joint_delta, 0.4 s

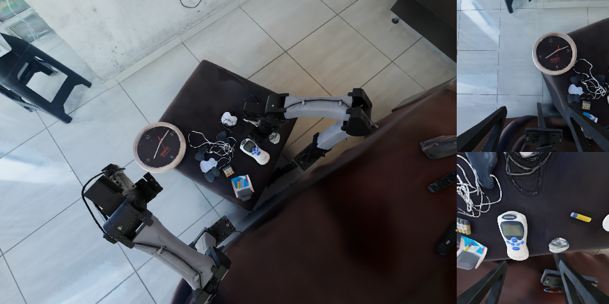R joints 38 89 68 -68 -3 28, 203 -135 104, -3 5 -100, 17 -98 -6, 81. L joints 13 78 98 -84 6 10, 278 360 297, 44 2 -90, 2 -100 -1, 92. Camera 61 166 963, 20 -16 -97, -63 -78 0

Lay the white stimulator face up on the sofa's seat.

R627544514519531604501 L500500500500500500501
